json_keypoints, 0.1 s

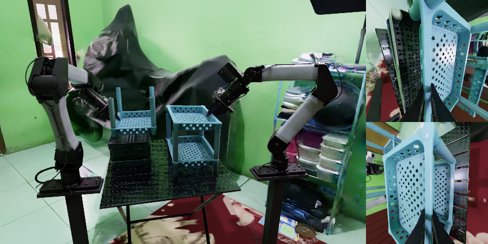R 151 -144 210, 31 60 -73, 3 -78 -63, 12. L 273 257 168, 21 -62 -75, 1 -77 64, 12. Camera -832 102 504, 94 -13 -31, -13 -99 0
{"right": {"points": [113.7, -216.1, 298.1, 151.0, -131.4, 220.0, 151.9, -156.5, 199.9]}, "left": {"points": [247.8, 332.1, 258.6, 272.7, 245.1, 178.2, 272.5, 269.7, 157.9]}}

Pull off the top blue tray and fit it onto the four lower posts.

{"right": {"points": [112.6, -212.0, 305.0, 150.9, -135.4, 220.3, 151.6, -151.9, 208.2]}, "left": {"points": [247.8, 332.1, 258.6, 272.6, 249.7, 174.4, 272.5, 265.1, 161.6]}}
